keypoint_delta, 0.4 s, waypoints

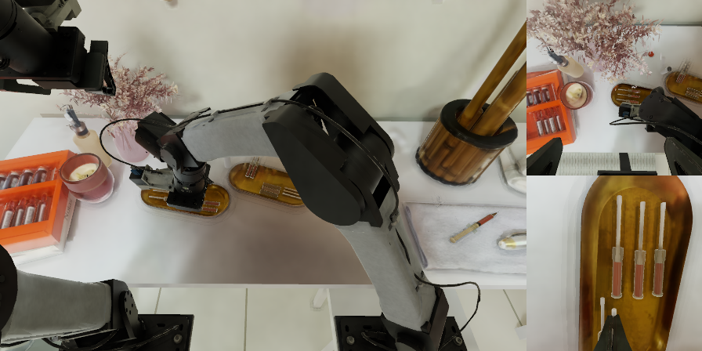R -159 547 367, -21 96 19, 12 -17 98, 2. L -264 253 362, 0 88 47, 100 1 0, 92. Camera 573, 1 78 62, 100 -1 0

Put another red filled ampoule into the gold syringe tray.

R502501500500499504499501495 L500500500505500500496500500
